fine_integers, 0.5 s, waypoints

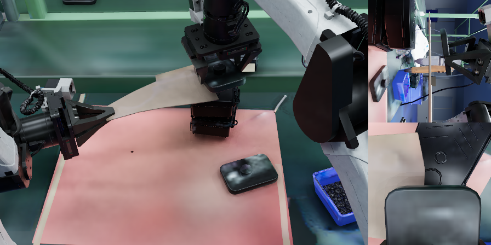R 383 -14 182, 13 2 -99, 38 -92 3, 64. L 322 174 141, 37 -93 -1, 3 0 100, 3. Camera -249 1 704, 70 5 -71, 4 -100 -4
38284,-1422,18177,30693,6087,2056,6448,32159,17361,14120,15542,3266,2768,252

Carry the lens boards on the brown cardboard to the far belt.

39762,827,16971,31020,5941,3768,4994,32196,17374,14084,15541,3308,2757,0
